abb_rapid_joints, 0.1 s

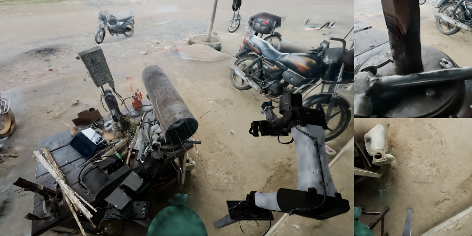R joints -12 77 97 -85 -7 -12, 273 -347 302, 44 3 -90, 3 -100 -2, 95. L joints -40 90 7 68 -23 -6, 297 146 95, 93 -27 -23, -28 -96 1, 60. Camera -124 41 850, 66 1 -75, 0 -100 -2
T_ROB_R: MoveAbsJ [-11.8,76.7,96.7,-84.6,-6.6,-12.1], vmax, fine, tool0;
T_ROB_R: g_MoveTo 94.6;
T_ROB_L: MoveAbsJ [-40.1,90.0,7.2,68.4,-23.2,-6.4], vmax, fine, tool0;
T_ROB_L: g_MoveTo 60.0;

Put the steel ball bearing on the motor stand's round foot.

T_ROB_L: MoveAbsJ [-40.0,90.8,7.1,69.0,-23.0,-5.9], vmax, fine, tool0;
T_ROB_L: g_MoveTo 60.4;
